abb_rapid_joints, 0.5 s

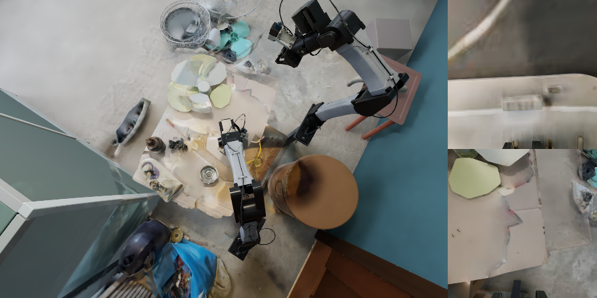R joints -9 75 92 -80 -6 -11, 279 -336 287, 47 4 -88, 5 -100 -2, 24. L joints -46 121 89 -60 2 46, 262 27 17, -5 1 -100, -100 3 5, 16. Camera 212 169 974, 9 -14 -99, -85 -53 0
T_ROB_R: MoveAbsJ [-9.4,75.1,92.4,-79.8,-6.5,-10.6], vmax, fine, tool0;
T_ROB_R: g_MoveTo 23.9;
T_ROB_L: MoveAbsJ [-46.4,121.5,88.5,-59.6,1.5,45.6], vmax, fine, tool0;
T_ROB_L: g_MoveTo 15.5;

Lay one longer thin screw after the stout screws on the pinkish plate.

T_ROB_R: MoveAbsJ [6.5,81.3,79.7,-70.5,-4.3,-13.0], vmax, fine, tool0;
T_ROB_R: g_MoveTo 16.5;
T_ROB_L: MoveAbsJ [-45.7,114.0,89.0,-62.7,1.8,45.8], vmax, fine, tool0;
T_ROB_L: g_MoveTo 16.0;
